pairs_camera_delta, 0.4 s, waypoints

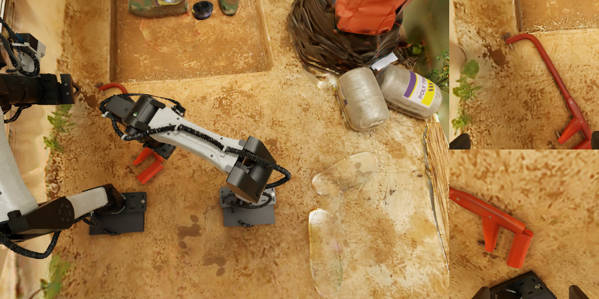R -194 -12 700, -13 23 96, 84 54 -2, 61. L -425 -152 584, -5 -24 97, 100 -3 4, 94. Camera 853, 3 -25 -97

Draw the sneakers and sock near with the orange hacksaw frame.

R: position x=-55 y=+51 z=+34 rotation rx=-8.8 ry=+0.6 rz=+9.6 grip=-1
